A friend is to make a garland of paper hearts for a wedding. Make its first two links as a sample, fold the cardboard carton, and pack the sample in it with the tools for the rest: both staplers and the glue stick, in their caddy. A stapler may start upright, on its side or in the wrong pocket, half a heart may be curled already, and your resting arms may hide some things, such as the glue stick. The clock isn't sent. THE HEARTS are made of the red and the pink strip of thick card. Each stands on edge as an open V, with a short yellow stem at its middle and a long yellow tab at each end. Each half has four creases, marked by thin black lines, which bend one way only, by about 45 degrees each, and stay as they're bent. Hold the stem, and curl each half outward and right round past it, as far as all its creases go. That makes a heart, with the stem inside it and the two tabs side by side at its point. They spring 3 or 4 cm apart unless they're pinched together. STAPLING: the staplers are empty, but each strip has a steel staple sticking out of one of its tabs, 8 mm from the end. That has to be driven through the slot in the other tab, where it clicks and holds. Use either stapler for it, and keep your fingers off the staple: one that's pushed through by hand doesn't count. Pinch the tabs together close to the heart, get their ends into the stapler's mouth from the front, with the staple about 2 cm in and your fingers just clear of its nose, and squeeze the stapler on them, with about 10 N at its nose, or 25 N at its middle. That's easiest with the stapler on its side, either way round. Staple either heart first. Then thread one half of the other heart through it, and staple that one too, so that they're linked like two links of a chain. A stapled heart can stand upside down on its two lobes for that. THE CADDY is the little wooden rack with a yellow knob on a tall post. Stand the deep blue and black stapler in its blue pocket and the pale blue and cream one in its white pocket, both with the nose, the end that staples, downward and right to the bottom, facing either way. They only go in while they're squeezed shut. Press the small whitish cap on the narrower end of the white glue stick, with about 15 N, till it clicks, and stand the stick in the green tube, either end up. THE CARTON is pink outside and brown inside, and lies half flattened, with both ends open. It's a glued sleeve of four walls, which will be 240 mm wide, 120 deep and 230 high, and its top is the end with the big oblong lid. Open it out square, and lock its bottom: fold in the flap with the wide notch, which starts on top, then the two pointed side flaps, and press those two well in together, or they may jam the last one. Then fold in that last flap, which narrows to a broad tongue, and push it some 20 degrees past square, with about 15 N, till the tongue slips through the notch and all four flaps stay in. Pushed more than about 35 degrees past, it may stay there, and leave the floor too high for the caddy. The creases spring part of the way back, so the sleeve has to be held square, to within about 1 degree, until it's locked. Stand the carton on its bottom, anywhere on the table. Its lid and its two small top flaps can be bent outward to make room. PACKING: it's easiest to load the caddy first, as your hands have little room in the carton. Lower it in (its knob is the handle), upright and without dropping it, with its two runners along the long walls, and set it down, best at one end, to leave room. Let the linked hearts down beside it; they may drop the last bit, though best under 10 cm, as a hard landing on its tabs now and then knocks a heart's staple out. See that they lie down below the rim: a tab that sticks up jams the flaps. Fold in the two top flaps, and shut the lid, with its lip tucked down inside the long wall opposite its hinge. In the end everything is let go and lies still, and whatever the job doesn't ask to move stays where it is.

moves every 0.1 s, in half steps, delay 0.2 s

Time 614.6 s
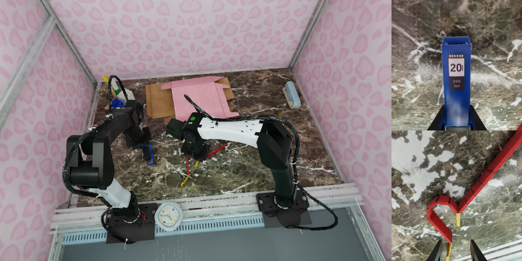C559 R494702334500600500593500464034 L435708351512599505594487532026

L509504515521512448490
L511506513519512445490
L513504515521512446490
L513502513521510444490
